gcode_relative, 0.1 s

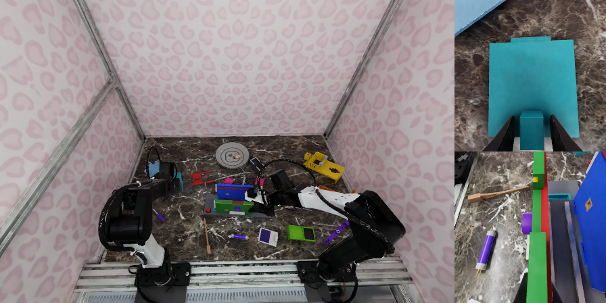R 227 -42 77, -1 75 -66, 100 -4 -6, 10. L 366 333 29, 49 14 -86, 27 -96 -1, 39. Camera -140 64 874, 66 -1 -75, -2 -100 0

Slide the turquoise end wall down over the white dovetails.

T1 G91 G1 X0.0 Y0.0 Z0.0 A0.0 B0.0 C0.0 S0.0
T2 G91 G1 X0.0 Y0.0 Z0.0 A0.0 B0.0 C0.0 S35.3
